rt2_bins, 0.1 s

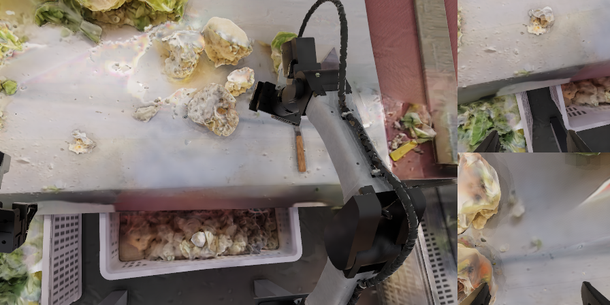R 476 -173 77, 22 11 -97, -27 -95 -17, 78. L 251 313 193, 39 -8 -92, -17 -99 1, 57. Camera 201 39 771, 23 -16 -96, -5 -99 15

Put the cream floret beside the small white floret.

0 132 132 128 129 126 125 14 128 128 128 128 128 128 98
